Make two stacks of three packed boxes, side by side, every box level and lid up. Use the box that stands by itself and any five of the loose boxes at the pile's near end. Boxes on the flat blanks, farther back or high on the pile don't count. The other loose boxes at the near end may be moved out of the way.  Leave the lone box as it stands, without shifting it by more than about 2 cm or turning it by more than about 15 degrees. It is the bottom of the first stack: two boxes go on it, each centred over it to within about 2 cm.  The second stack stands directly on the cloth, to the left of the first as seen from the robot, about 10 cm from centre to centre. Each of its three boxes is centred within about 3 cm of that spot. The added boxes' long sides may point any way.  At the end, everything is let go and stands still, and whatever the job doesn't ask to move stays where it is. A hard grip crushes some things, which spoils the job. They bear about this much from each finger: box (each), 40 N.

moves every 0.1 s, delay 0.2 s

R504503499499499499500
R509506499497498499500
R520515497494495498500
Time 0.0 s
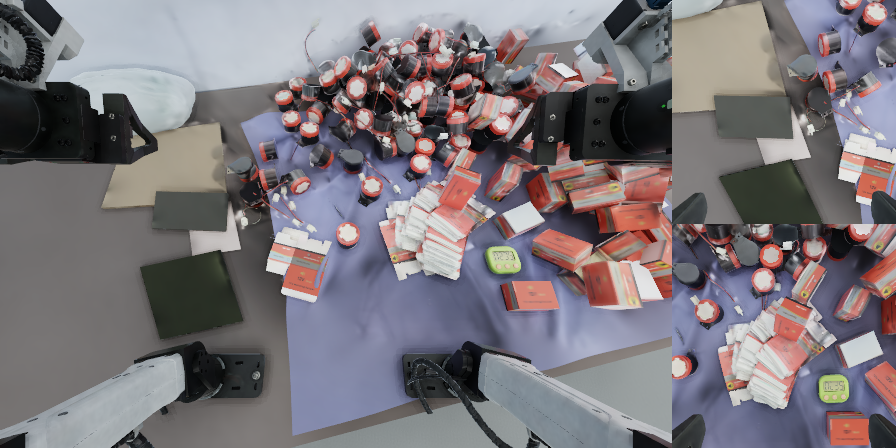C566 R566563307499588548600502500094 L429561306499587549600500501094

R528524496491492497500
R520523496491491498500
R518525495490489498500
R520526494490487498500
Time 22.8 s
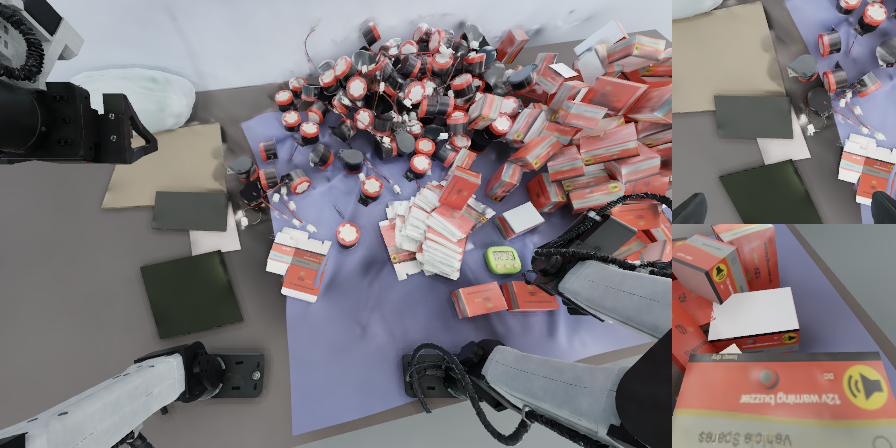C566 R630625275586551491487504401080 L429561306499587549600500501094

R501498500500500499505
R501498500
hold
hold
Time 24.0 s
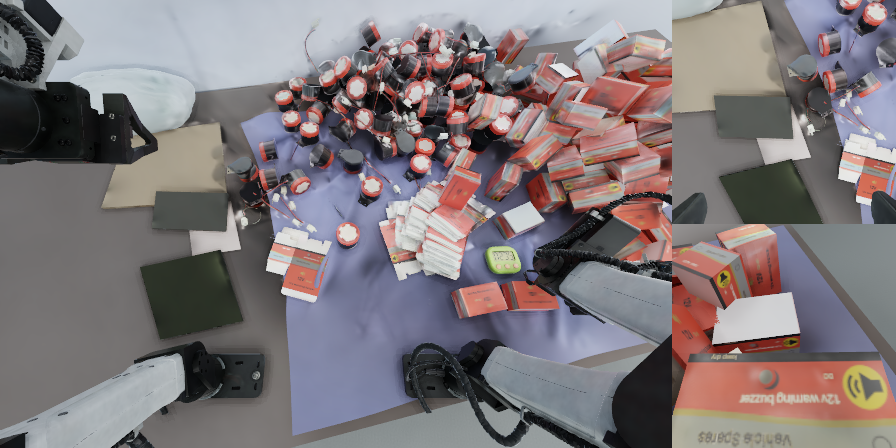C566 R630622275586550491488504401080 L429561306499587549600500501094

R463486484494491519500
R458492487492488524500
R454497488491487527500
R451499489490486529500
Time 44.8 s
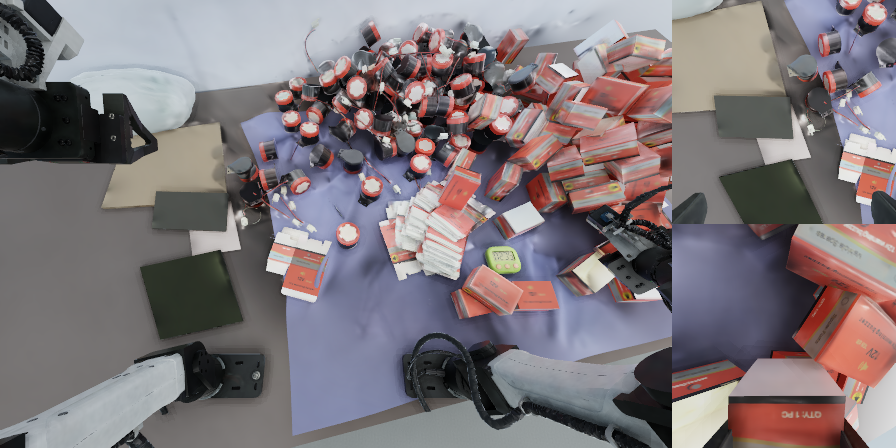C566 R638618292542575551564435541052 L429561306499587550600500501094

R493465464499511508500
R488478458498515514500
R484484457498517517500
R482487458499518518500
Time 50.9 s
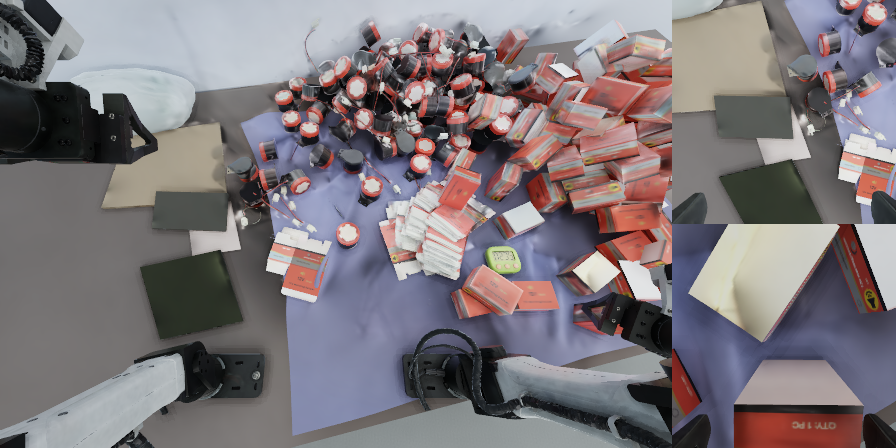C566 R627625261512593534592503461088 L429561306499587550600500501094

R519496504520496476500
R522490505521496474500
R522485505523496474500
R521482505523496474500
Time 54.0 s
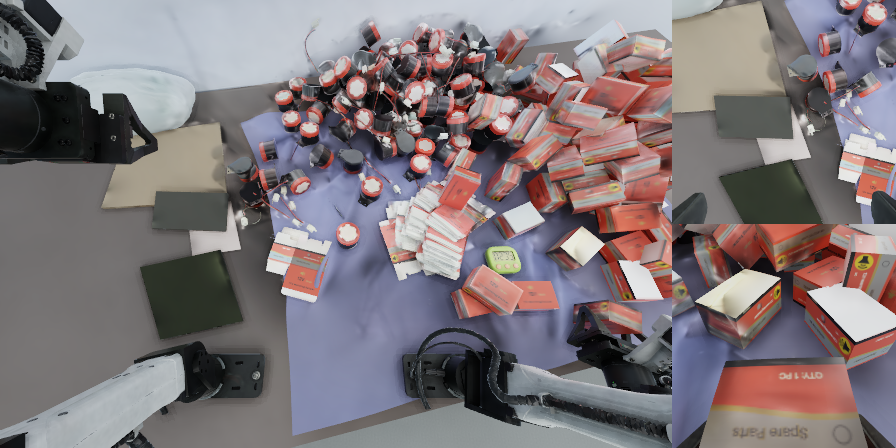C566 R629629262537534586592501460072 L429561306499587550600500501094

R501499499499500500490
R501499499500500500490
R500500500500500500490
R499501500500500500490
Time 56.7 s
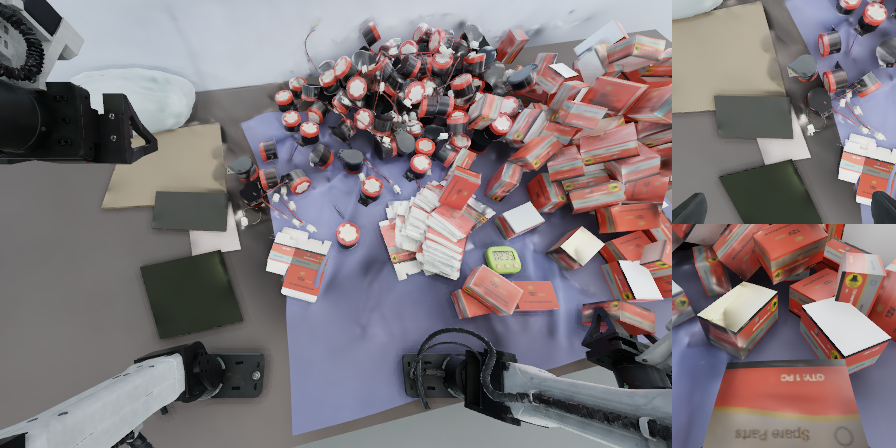C566 R629623262539535585591499458052 L429561306499587550600500501094

R475483501491518530500
R476485499490520530500
R476483498489520528500
R476482497488520526500
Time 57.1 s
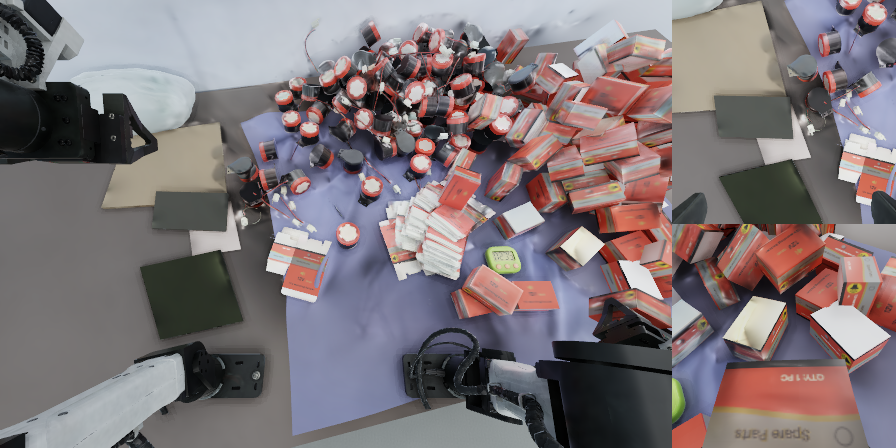C566 R623613264541548577585511448052 L429561306499587550600500501094

R475484496488521526500
R473486495488522526500
R471487494487522525500
R470487494487522523500
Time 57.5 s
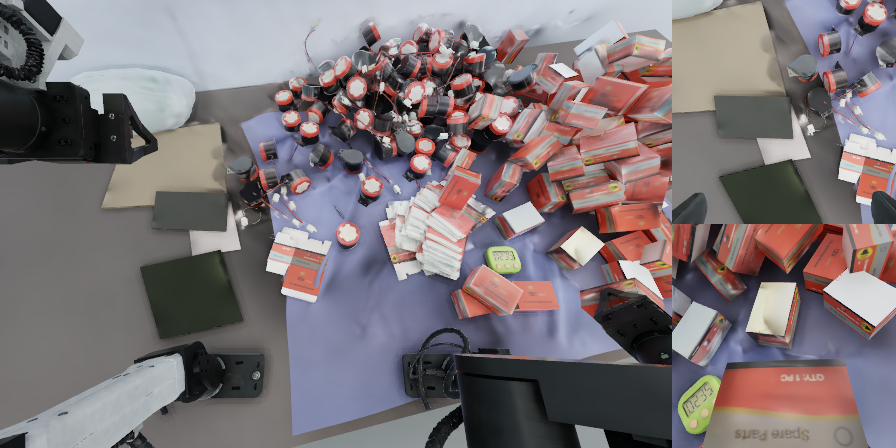C566 R616608266538564567572524435052 L429561306499587550600500501094

R470486493487522522500
R470486492486523521500
R471486491486524520500
R471486491486524519500
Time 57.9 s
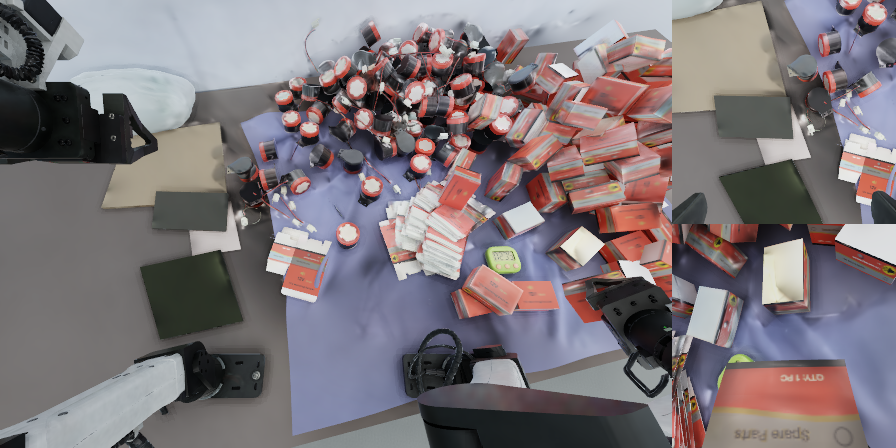C566 R608605268530577556558532425052 L429561306499587550600500501094

R471485490486524519500
R471485490486524518500
R472487490486524519500
R472491490485524519500
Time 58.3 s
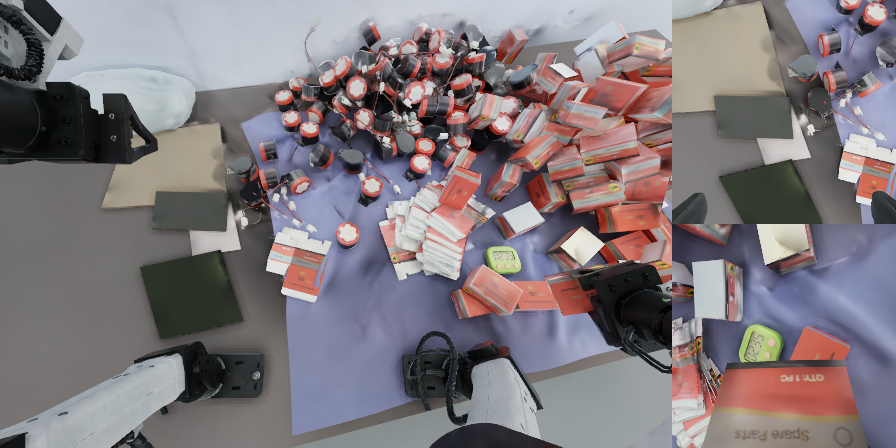C566 R597602271518589543537534413052 L429561306499587550600500501094

R473493490485524519500
R473493490485523518500
R474495491485523517500
R474496491485522517500
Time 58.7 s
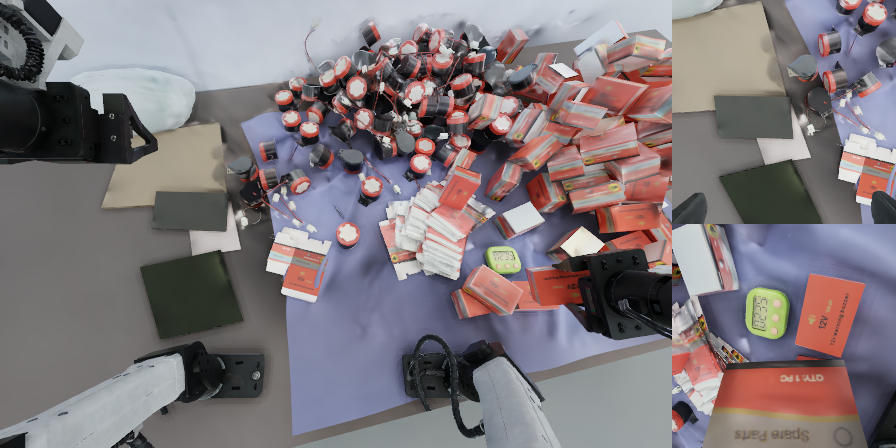C566 R589601273503595532515531406052 L429561306499587550600500501094

R475499492485521517500
R476500492486521517500
R477501493486520517500
R476501495487519518500
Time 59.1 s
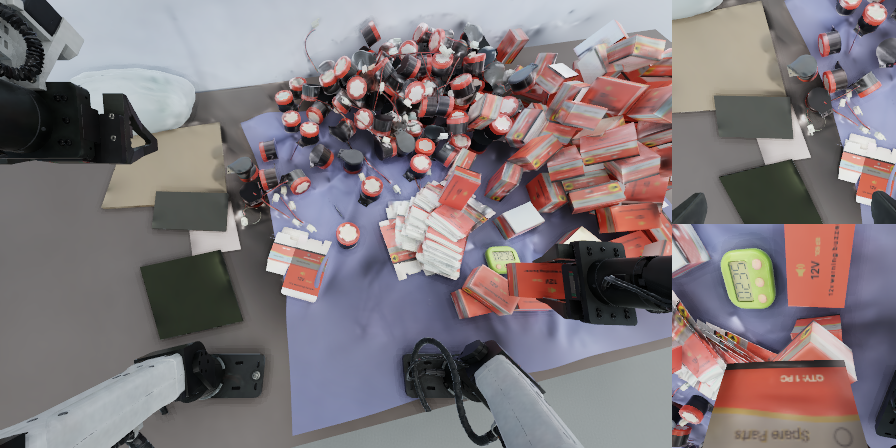C566 R581603273489597521493521402052 L429561306499587550600500501094

R479505495488517517500
R483506494489515515500
R486506492491511512500
R488507490492507508500
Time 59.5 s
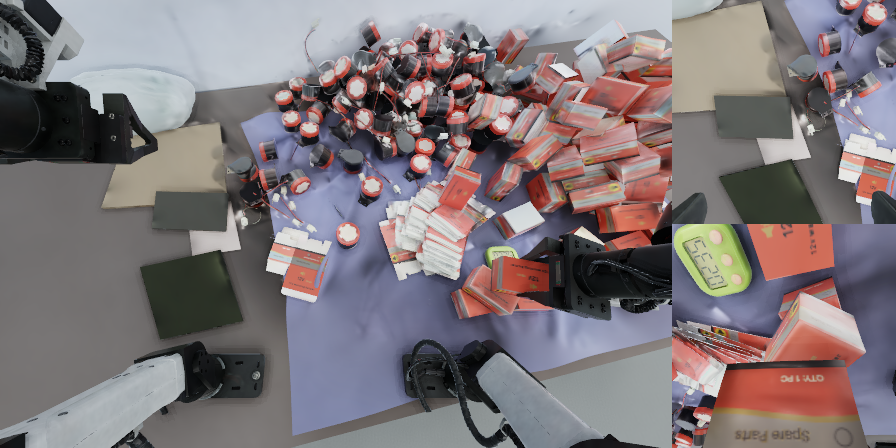C566 R577606275475596516475510404052 L429561306499587550600500501094

R491506489494505505500
R493506490495503502500
R496507492496502501500
R498505493496502500500
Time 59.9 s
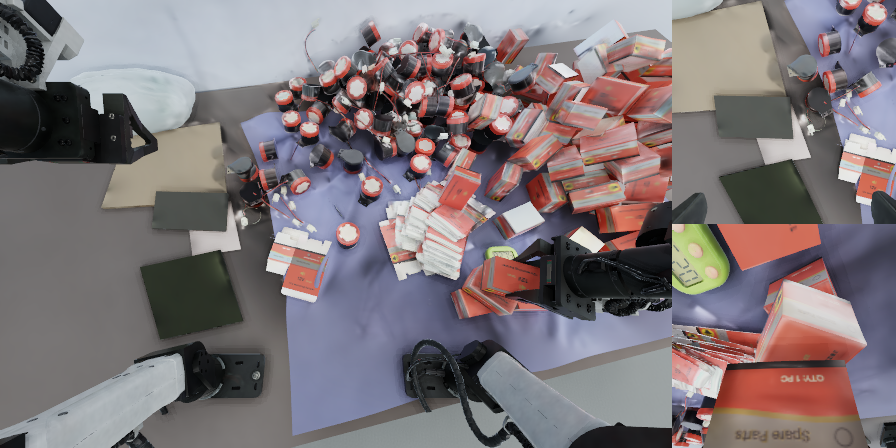C566 R575609274469594514469504405052 L429561306499587550600500501094

R499504494496502499500
R499504494496502499500
R499503493496502500500
R498502493496501500500
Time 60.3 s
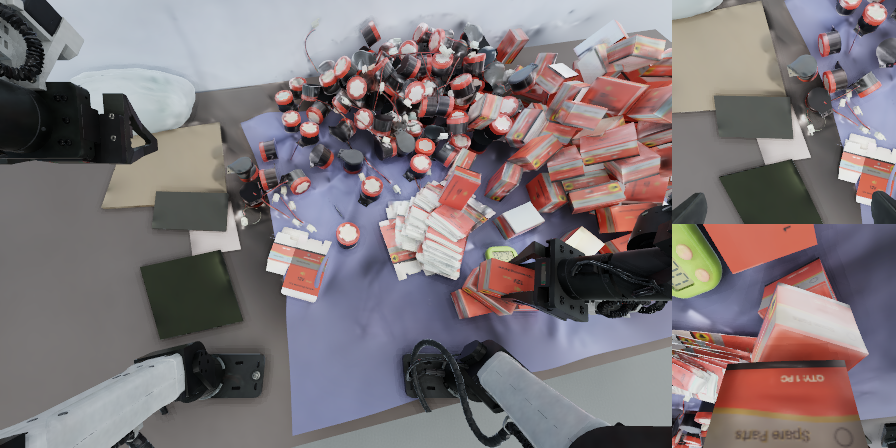C566 R574611274468594514468503405052 L429561306499587550600500501094

R498500493496501500500
R498499493496501500500
R498499492496501500500
R498499492496501500500
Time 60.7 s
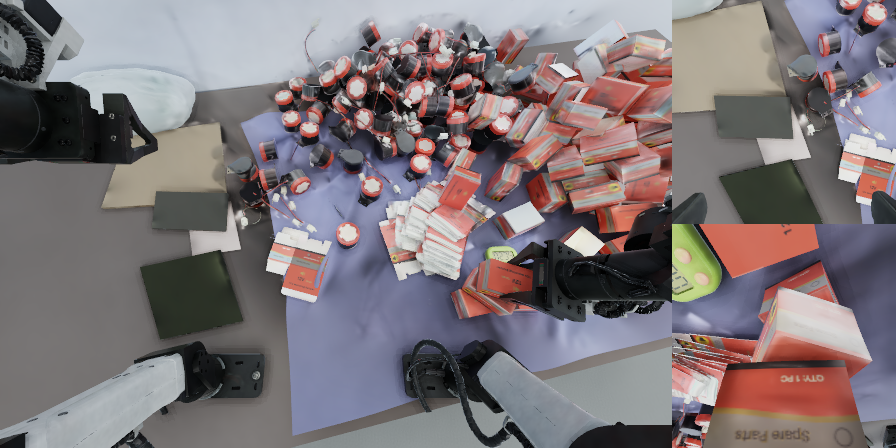C566 R574612274468594514467503406052 L429561306499587550600500501094

R498499493496501500500
R498499493496501500500
R498499493496501500500
R498499493497500500500
R498499494
R498499496
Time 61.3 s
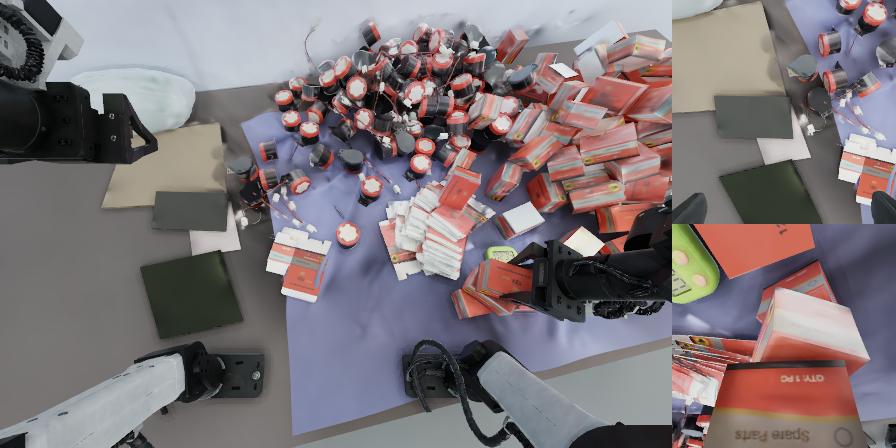C566 R574612274468594514466502406052 L429561306499587550600500501094

R499499497
hold
hold
hold
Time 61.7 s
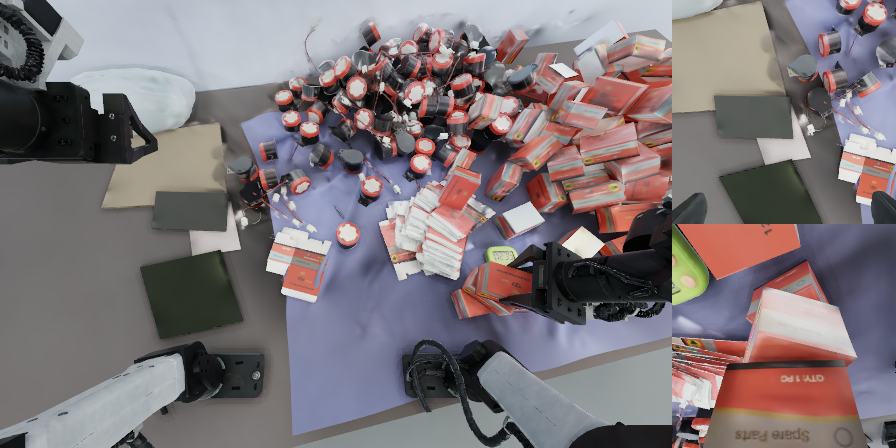C566 R573612273467594511466500406052 L429561306499587550600500501094

hold
hold
hold
hold
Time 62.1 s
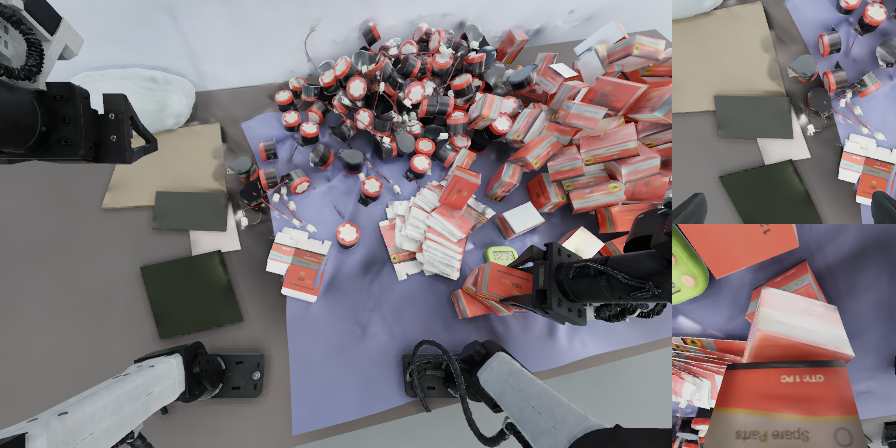C566 R573612272468594512466500406052 L429561306499587550600500501094

R500502501
R500505501
R500507501
R502508502
R503505504502500498537
R505504505502500498537
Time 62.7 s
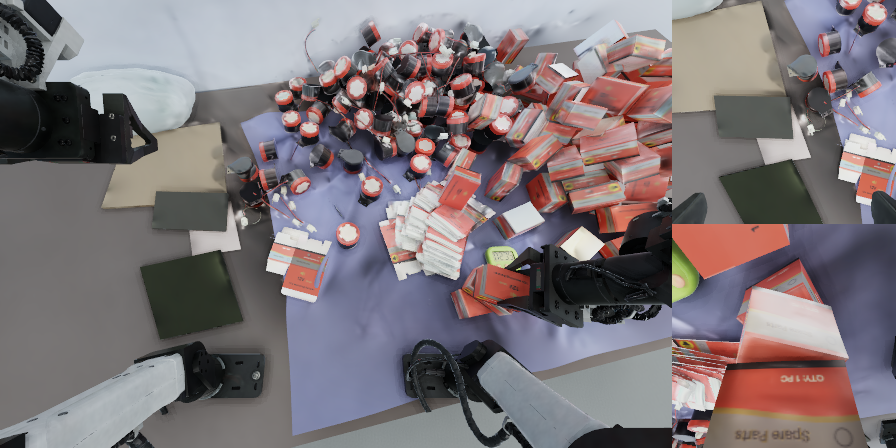C566 R572613271466594510466498406052 L429561306499587550600500501094

R506502506503500497520
R506502506503500497500
R506502506503500497500
R506502506503500497500
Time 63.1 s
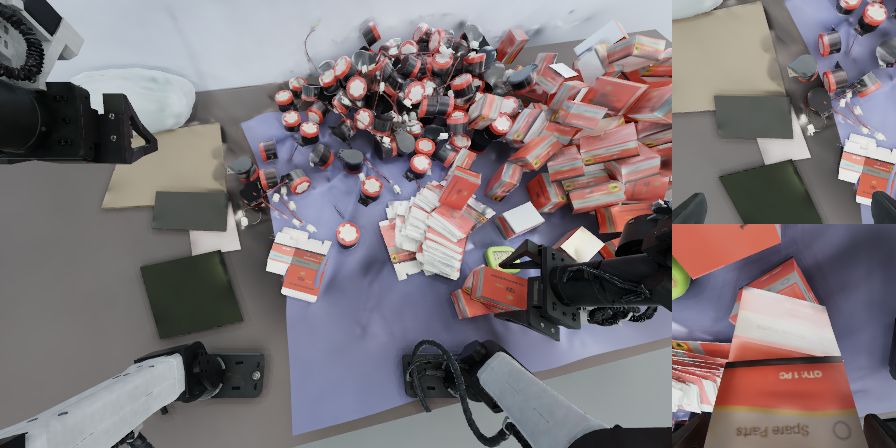C566 R572614271466593510466497406088 L429561306499587550600500501094

R506499506502500498500
R506494505
R505483503502500498500
R506473502502500498500
R502461499505501495500
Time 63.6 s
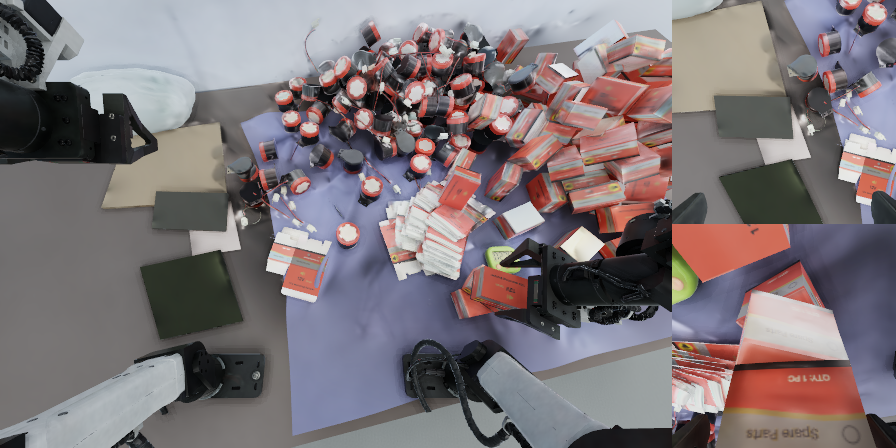C566 R573614272467594511466499406088 L429561306499587550600500501094

R496455493507501493500
R493461488510501489500
R494470487511500486500
R502479489510498484500
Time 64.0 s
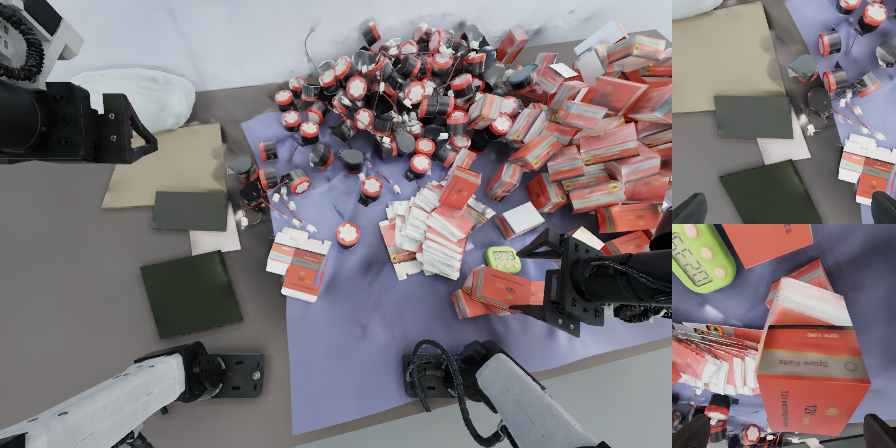C566 R574604273476595519466510407088 L429561306499587550600500501094

R510484493508495482500
R519486496507493481500
R526486500507492479500
R533484504507491476500
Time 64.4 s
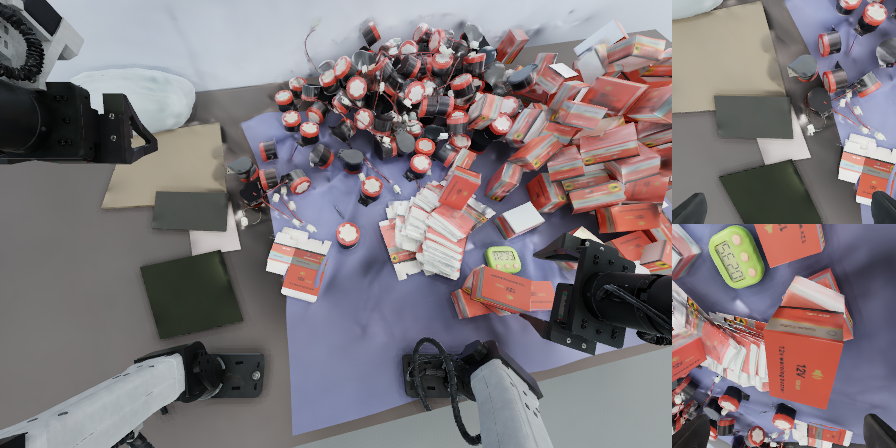C566 R574597270492595531470527409088 L429561306499587550600500501094

R538482509508489473500
R544481513508488472495
R548481515508487470495
R551484519507486470500
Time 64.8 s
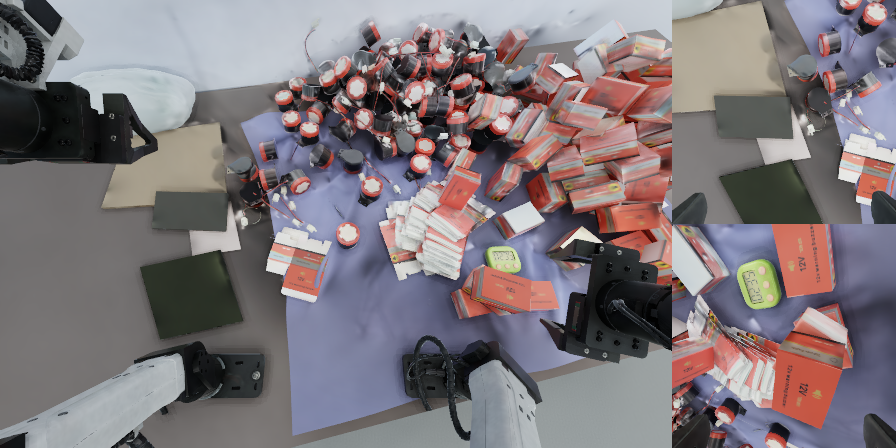C566 R580594268506593535481536409087 L429561306499587550600500501094

R553487522506485469500
R554496526503485470500
R555502528501485470500
R545499524501489476500
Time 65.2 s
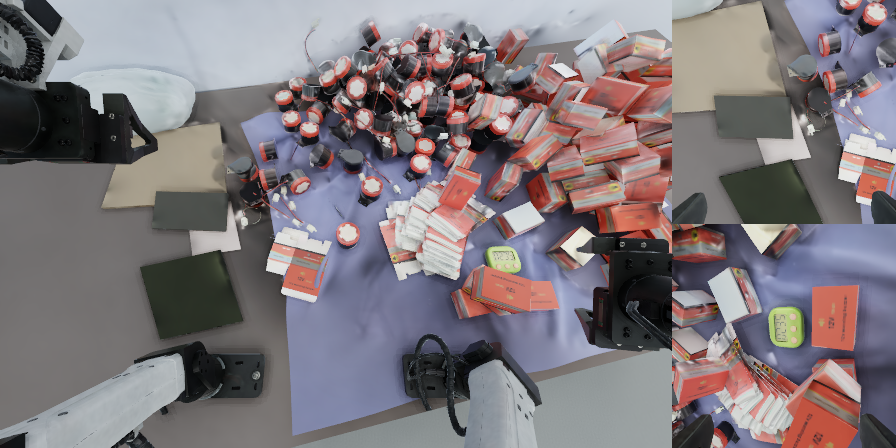C566 R591592272522588542501543409084 L429561306499587550600500501094

R544504525499489477500
R543508528498488476500
R537508525498490480500
R537511524497489478495
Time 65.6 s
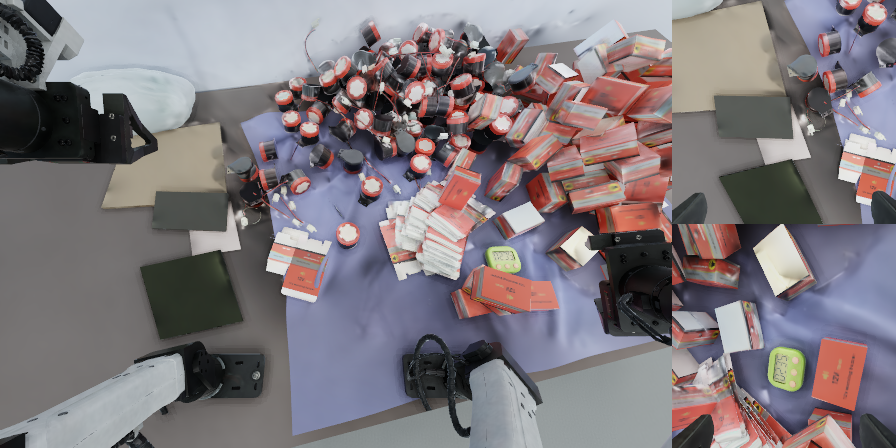C566 R600597276533585542518538409084 L429561306499587550600500501094

R538513525497488475495
R531509521498490479500
R530511520497489478500
R531511519497488475500
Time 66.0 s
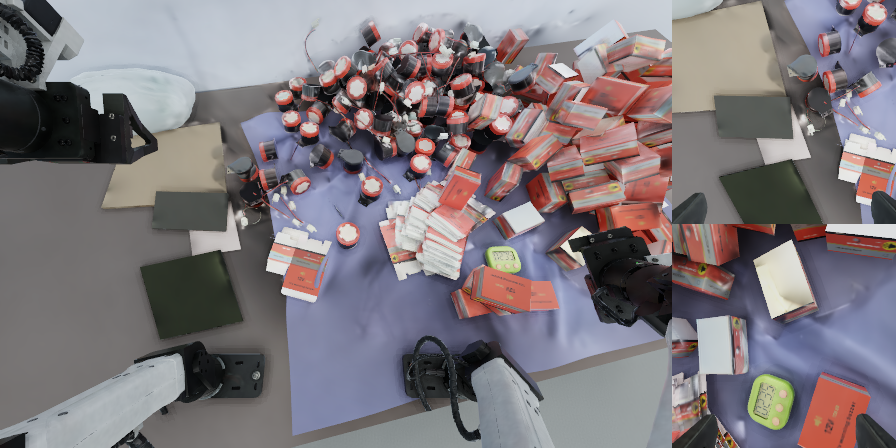C566 R606606280538583540532529410079 L429561306499587550600500501094

R529518518496486473500
R527520517496485472500
R526504517499489476500
R527496519502488474500
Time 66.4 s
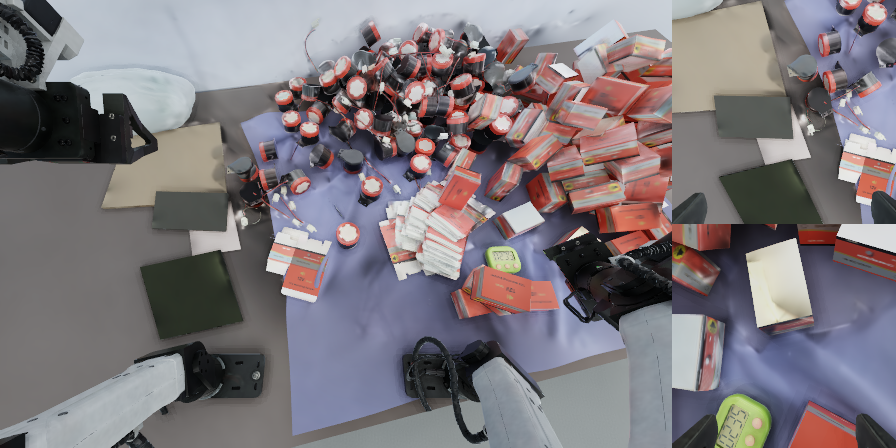C566 R609615281544581539544518412079 L429561306499587550600500501094

R528493520504488473500
R523494517504490477500
R523493518504493483500
R526486520505496486500
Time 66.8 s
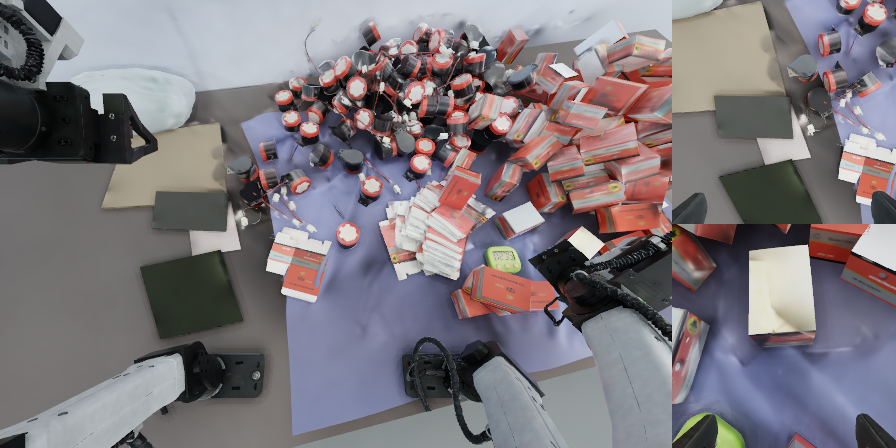C566 R612622283552575541556506417079 L429561306499587550600500501094

R526488520505498488500
R523489517505499490500
R522488516505499490500
R521487515506500490500
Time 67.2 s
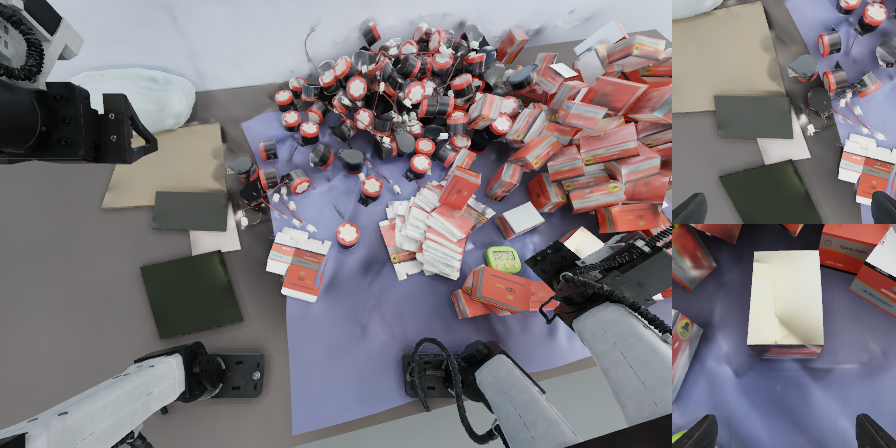C566 R614626285554572543561501421079 L429561306499587550600500501094

R521488515505500491500
R520489515505500492500
R519488513505500492500
R518485513505500492500
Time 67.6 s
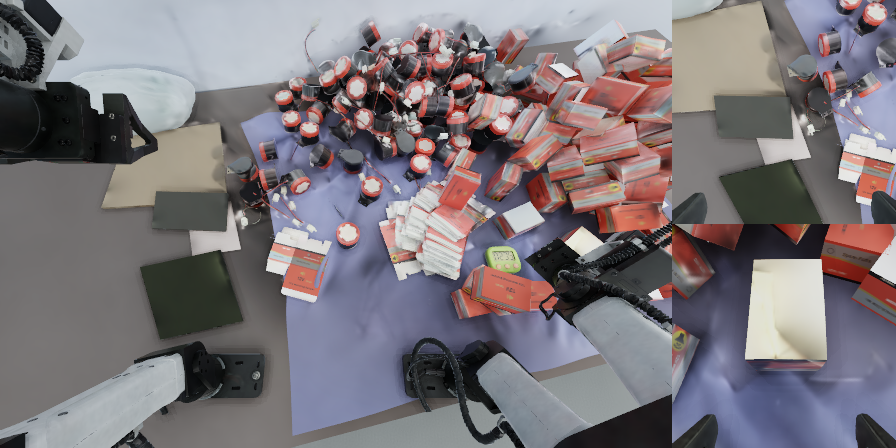C566 R616628286555571544561501421079 L429561306499587550600500501094

R517483513505500491500
R516483512505500492500
R516484511505500492500
R516484511505500492500
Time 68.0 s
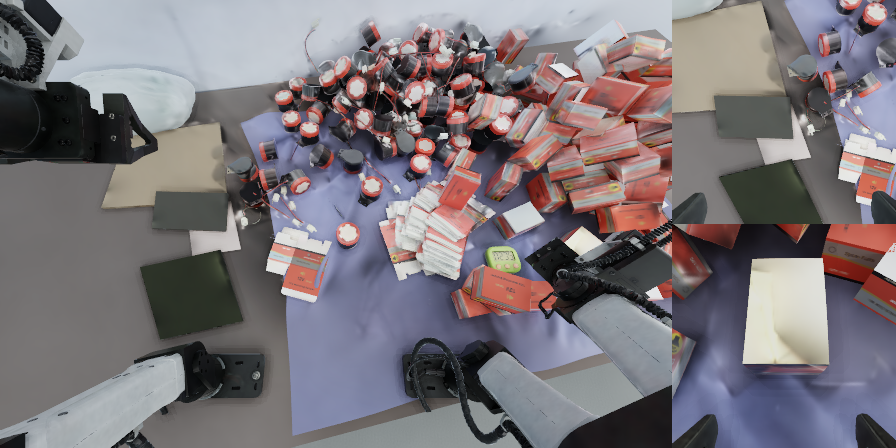C566 R617628287556571544561501421079 L429561306499587550600500501094

R514484510504500493500
R512485509504500494500
R510487507503500495500
R506492504502500497500
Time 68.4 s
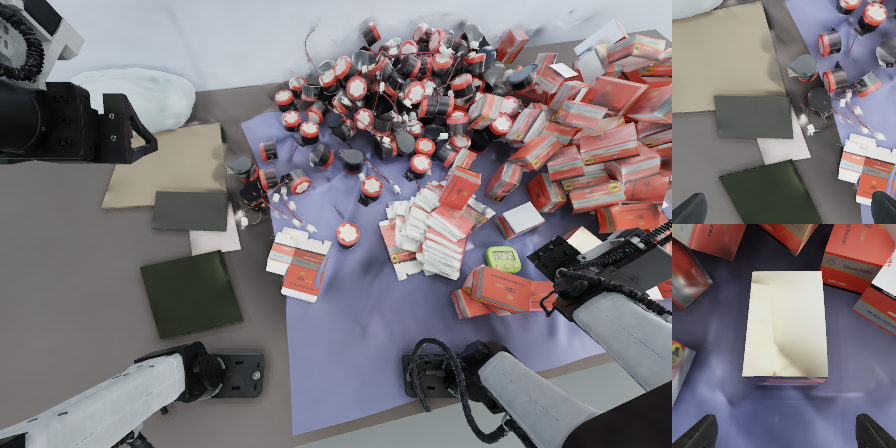C566 R618628288557569544561500421079 L429561306499587550600500501094

R502498501
hold
hold
hold
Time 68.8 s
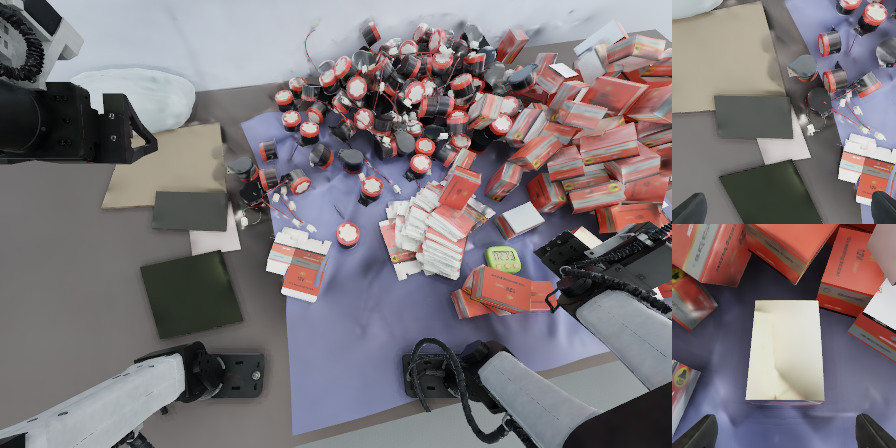C566 R621624290560565547561500421079 L429561306499587550600500501094

R502503503500501500500
R505505506499502499500
R511509509
R513510512
R515510514
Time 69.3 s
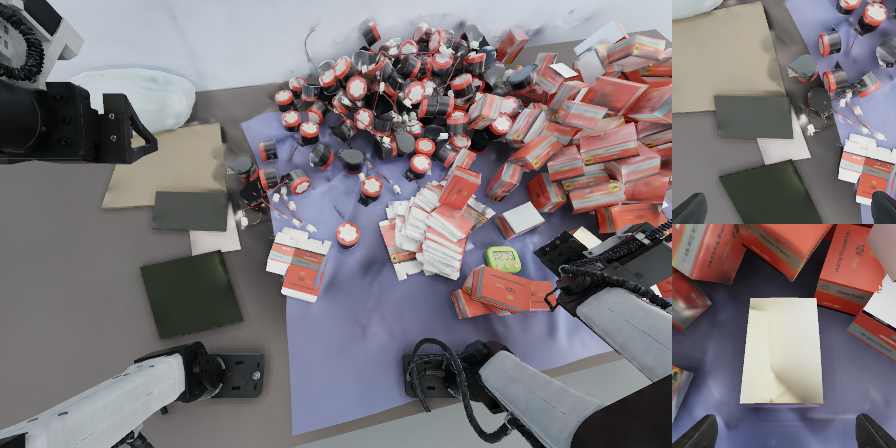C566 R622626290561566545560499420079 L429561306499587550600500501094

R515508514503501498500
R513505512503501498500
R512503511503501498500
R510502509503500498500
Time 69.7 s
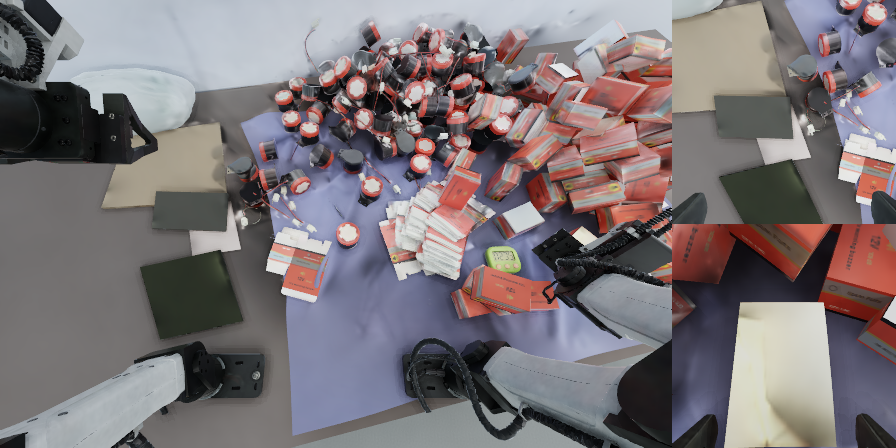C566 R626631293561567543560498420079 L429561306499587550600500501094

R508503507
R506504506
R504503505
R505503505502500500495
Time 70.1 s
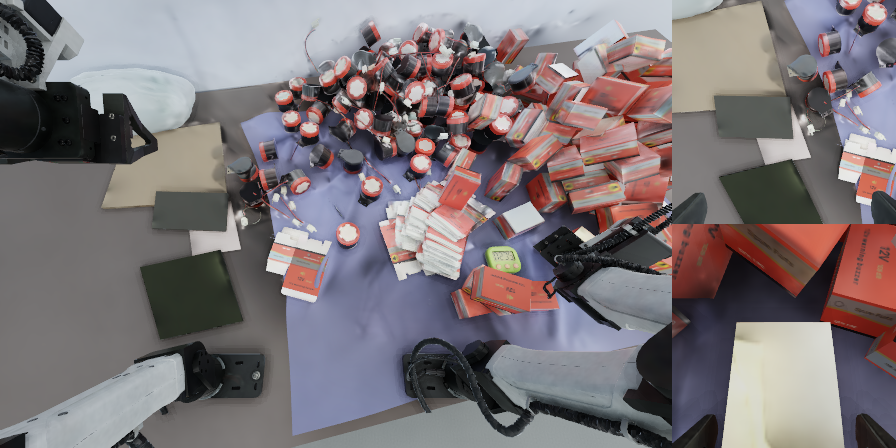C566 R629633296562565544560498420079 L429561306499587550600500501094

R505504505501500501495
R503504504501500501492
R500502503501500501490
R498502501501500501490
